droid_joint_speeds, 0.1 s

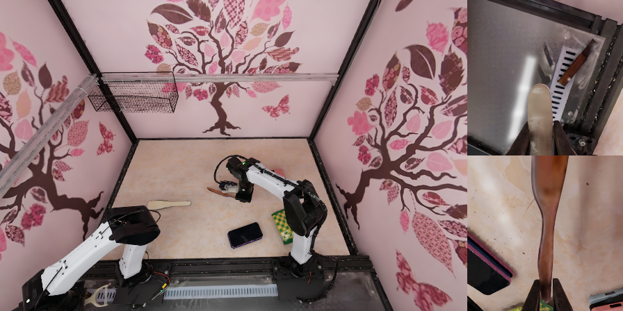R joints 36 106 82 -67 0 -38, 274 -106 89, 0 -1 -100, 96 -28 0, 11. L joints 129 58 43 -63 7 23, -98 462 101, -3 23 -97, 97 25 3, 20. Camera -127 -41 893, 64 -2 -77, -3 -100 0

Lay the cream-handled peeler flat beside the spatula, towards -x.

[0.00, 0.00, 0.00, 0.00, 0.00, 0.00, 1.00, -0.55, 0.07, 0.03, -0.02, -0.08, -0.41, 0.99]
